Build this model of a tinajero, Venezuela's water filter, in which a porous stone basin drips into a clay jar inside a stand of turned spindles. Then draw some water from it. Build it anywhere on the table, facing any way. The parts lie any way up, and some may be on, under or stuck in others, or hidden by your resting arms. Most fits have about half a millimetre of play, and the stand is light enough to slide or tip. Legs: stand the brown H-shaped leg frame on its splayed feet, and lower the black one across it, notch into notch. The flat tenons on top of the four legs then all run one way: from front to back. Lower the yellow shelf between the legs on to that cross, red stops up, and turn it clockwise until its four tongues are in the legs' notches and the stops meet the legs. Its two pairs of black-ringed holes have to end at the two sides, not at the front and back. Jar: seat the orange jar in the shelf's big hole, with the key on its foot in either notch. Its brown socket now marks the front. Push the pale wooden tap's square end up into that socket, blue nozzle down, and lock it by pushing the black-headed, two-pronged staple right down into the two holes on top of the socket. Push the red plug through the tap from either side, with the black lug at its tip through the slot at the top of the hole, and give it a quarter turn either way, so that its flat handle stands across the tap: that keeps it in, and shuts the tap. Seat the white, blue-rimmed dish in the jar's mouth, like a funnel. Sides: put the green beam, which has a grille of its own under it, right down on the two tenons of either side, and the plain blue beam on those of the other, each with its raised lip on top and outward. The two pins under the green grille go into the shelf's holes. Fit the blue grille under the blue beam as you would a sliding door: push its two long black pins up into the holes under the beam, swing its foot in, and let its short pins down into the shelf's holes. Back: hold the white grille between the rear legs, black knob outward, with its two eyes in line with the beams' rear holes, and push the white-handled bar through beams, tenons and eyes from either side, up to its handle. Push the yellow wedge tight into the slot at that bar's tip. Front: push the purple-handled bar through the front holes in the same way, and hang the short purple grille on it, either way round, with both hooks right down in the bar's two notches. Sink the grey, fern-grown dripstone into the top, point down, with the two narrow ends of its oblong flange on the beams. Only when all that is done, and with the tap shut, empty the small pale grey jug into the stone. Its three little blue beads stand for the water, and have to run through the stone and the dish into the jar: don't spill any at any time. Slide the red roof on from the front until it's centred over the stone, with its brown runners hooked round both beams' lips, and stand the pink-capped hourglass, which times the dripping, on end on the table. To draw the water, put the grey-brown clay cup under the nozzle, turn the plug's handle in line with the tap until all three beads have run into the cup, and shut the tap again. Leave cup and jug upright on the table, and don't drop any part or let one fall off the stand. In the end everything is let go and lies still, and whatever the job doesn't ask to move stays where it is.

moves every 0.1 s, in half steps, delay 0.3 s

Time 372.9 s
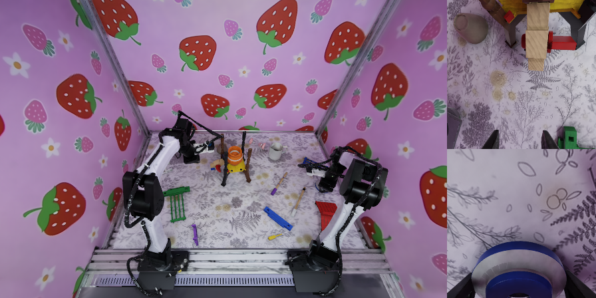C550 R634720373502600498556500583078 L469679390527592527520523405037

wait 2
R500484500 L494484501
R499468502 L489470504
R498446499502502501490 L487438511507494498500
R497424498503502502490 L489418514512490497500
R487406501511510508490 L507404518519482494500
R476392502518518513490 L523392519526476489500
R462386507523528519490 L535388523533470485500
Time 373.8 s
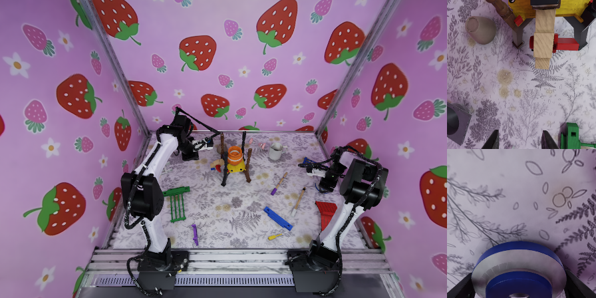C550 R634718372500600496556503582078 L468671392528591532521527406037

R452386512525536523490 L547382524539468481500
R443390517525540526490 L553378529543468475500
R436394523526542529490 L553378536547466470500
R434396529525544531490 L554382538548468466500
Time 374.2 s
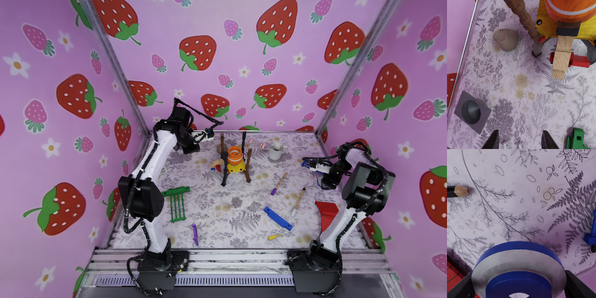C550 R630705372492600505563501577078 L472659395528585544532535412037

R435396531525544531490 L556386536547468463500
R432396535523544532490 L557396530545470459500
R428396537522544534490 L559400528543472455500
R426396540521544535490 L559400524543474452500
